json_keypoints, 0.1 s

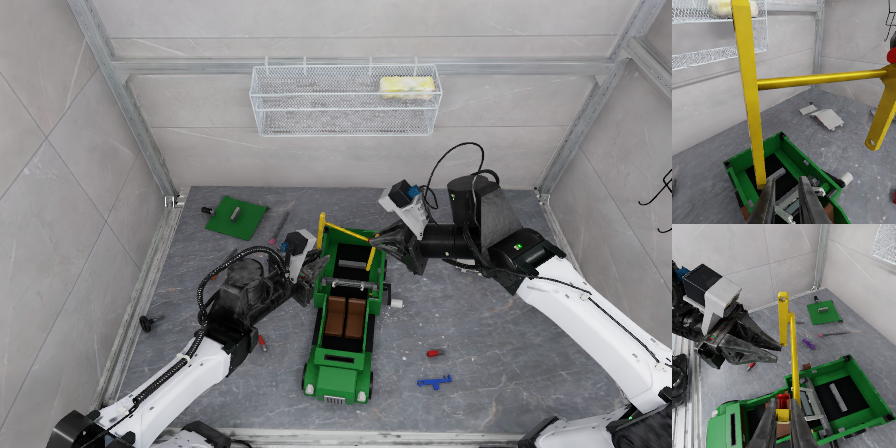R 305 -7 343, 34 84 -42, 91 -40 -8, 11. L 323 97 264, 71 -68 -15, -69 -72 -3, 19. Camera -111 65 899, 63 0 -78, 0 -100 0
{"right": {"points": [264.4, -108.2, 393.9, 290.6, -1.0, 344.3, 318.7, -13.4, 341.8]}, "left": {"points": [236.8, 178.8, 281.8, 309.0, 82.8, 263.0, 336.1, 110.8, 264.3]}}

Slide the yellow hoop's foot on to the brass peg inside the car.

{"right": {"points": [257.9, -108.6, 397.3, 291.1, -4.0, 347.8, 309.3, -12.3, 346.5]}, "left": {"points": [262.6, 201.7, 265.8, 323.4, 103.1, 228.5, 353.4, 129.0, 230.1]}}
